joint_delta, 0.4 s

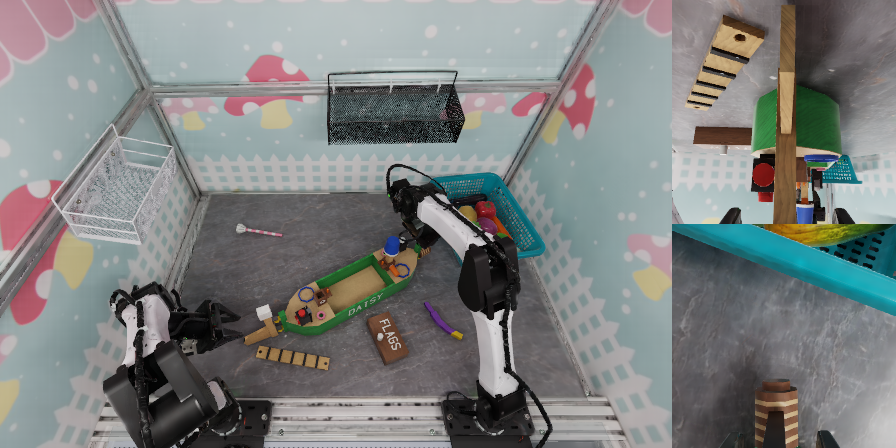R joints 21 127 114 -73 30 81, 445 -224 118, 22 -45 -87, -87 -48 2, 33. L joints 37 72 45 -78 43 -68, 174 290 127, 25 -67 -70, 93 36 -1, 41. Camera -118 47 886, 63 0 -78, 0 -100 0

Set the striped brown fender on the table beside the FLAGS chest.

R494488471537491490501 L500500500500500500499
